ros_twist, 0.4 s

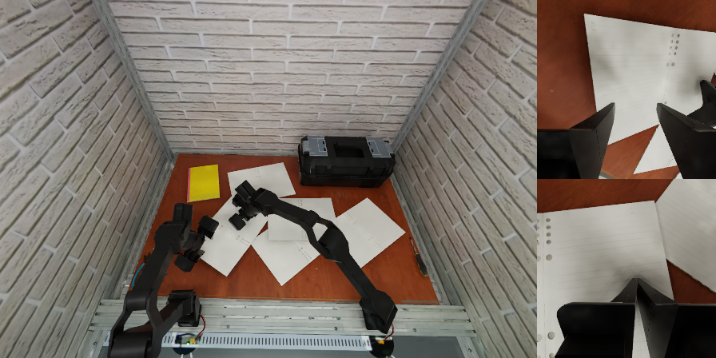R 389 153 20, 33 37 -87, 77 -64 1, 0. L 214 275 84, 29 -21 -93, 81 -47 36, 48. Camera -122 52 890, 63 0 -78, 1 -100 1

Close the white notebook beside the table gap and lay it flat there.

right_twist: {linear: {x: 0.001, y: -0.001, z: -0.001}, angular: {x: 0.00, y: 0.00, z: 0.00}}
right_gripper: {position: 0.000}
left_twist: {linear: {x: -0.047, y: 0.022, z: -0.048}, angular: {x: 0.08, y: 0.06, z: 0.02}}
left_gripper: {position: 0.047}
